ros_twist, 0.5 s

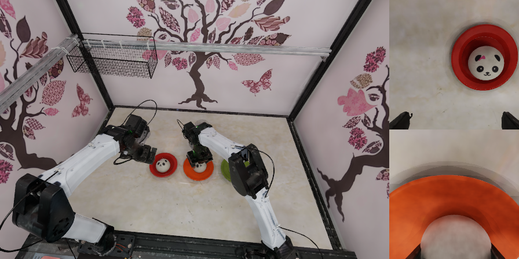R 355 -22 31, -1 -2 -100, 45 -89 1, 60. L 309 223 139, 29 -4 -96, -13 -99 0, 93. Camera -83 -21 805, 65 4 -76, 7 -100 1

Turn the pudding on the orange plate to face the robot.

right_twist: {linear: {x: -0.002, y: 0.001, z: -0.001}, angular: {x: 0.00, y: 0.00, z: -1.06}}
right_gripper: {position: 0.059}
left_twist: {linear: {x: 0.000, y: 0.000, z: 0.000}, angular: {x: 0.00, y: 0.00, z: 0.00}}
left_gripper: {position: 0.094}
